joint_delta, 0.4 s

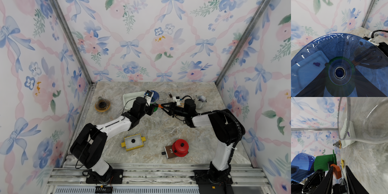R joints 19 112 48 49 -44 79, 405 -43 120, 43 88 -19, -8 -17 -98, 30. L joints -35 90 53 14 -5 -1, 396 46 179, 79 -46 -41, -51 -86 0, 58. Camera -120 83 879, 63 0 -78, 0 -100 1

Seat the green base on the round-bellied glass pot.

R507515499506501504501 L500500500500500500459
